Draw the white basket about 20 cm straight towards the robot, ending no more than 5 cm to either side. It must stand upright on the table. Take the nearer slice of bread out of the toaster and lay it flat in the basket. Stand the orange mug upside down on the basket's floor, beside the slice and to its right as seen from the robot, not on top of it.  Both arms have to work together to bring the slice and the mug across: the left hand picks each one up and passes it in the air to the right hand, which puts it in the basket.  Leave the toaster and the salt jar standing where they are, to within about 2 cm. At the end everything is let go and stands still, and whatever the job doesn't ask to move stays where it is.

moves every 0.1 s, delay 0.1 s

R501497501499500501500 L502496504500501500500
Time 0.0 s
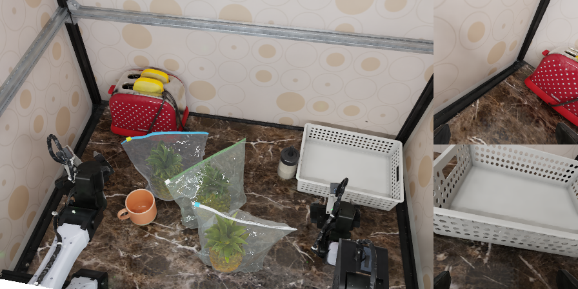C552 R590771408523547585597480484093 L403730416457531585584478550094

R502494502 L503491508499503501500
R504486505497501502500 L507480517499506502500
R506477509497501503500 L511466525499509503500
R506478508498501503500 L510466522501508502500
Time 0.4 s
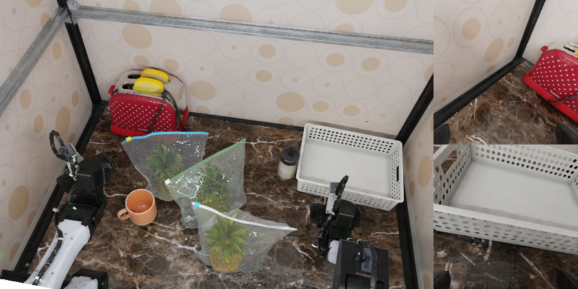C552 R591770409523550583597481485093 L405729419460534585585480548094

R507481506496501504500 L510467523501509503500
R505487503493501506500 L510471524499510504500
R506483505492502506500 L512467529498511504500
R507476507493502506500 L514467534498513504500
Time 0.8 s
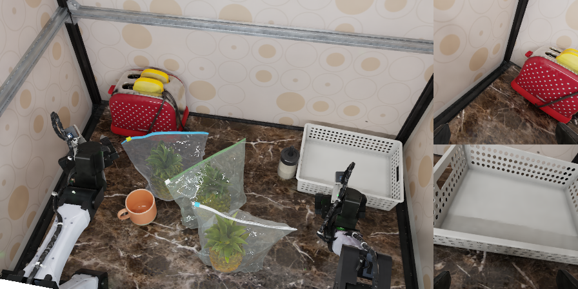C552 R593764412523554581597482484093 L408720427467533589590481540094

R507475506492502507500 L516471537498513505500
R506479503492502507500 L515479535498513505500
R506481502491502508500 L517488537498513505500
R505484501490502508500 L517493538498513504500
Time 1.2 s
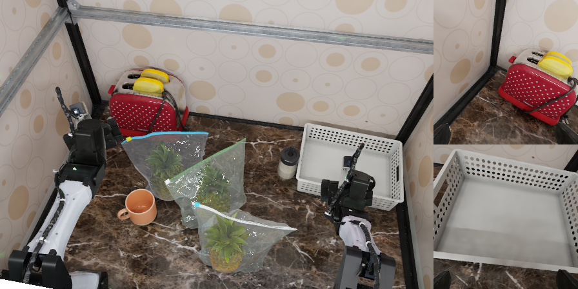C552 R596755416523559578597485483093 L413714438477535591594485529094

R505484502490502508500 L518493541499513504500
R505486503490502508500 L518493543500513504500
R505490502489502508500 L518492544502513504500
R505491502489502508500 L518492545503513504500
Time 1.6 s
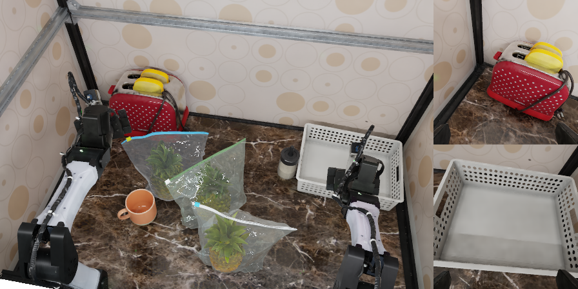C552 R599746419521564574598488482093 L419717450487541590598490518094

R503495499491502506500 L513488534504509503500
R503494499491502507500 L513488534505509503500
R503493500491502507500 L514487537505510503500
R506487504491502507500 L517488544505512503500
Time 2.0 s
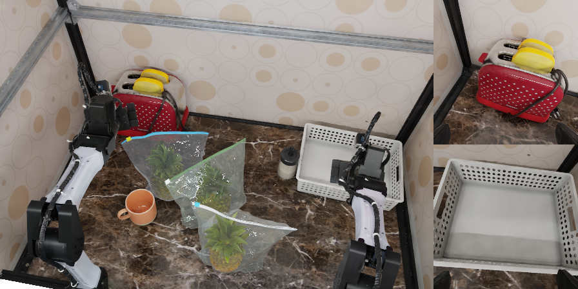C552 R600742420519570568598491482093 L424719460495543590599493509094

R504490502493502506500 L513490535504509502500
R503491500492502506500 L513493534503509503500
R503492499491502507500 L513492536503510503500
R505489502491502507500 L515492541503511503500
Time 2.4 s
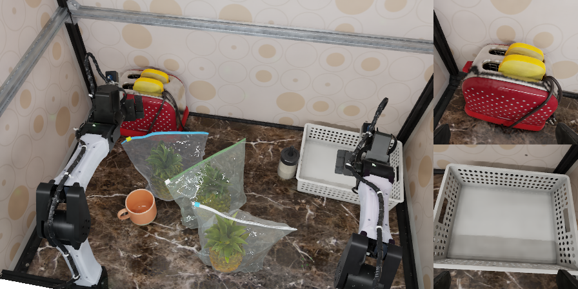C552 R603736423518574564598493481093 L428720471503543590600495500094

R504492500493502506500 L512497532502509503500
R502496498493501506500 L510502526500508503500
R500499497493501506500 L508500522500507502500
R501498499494501506500 L507497523501507502500
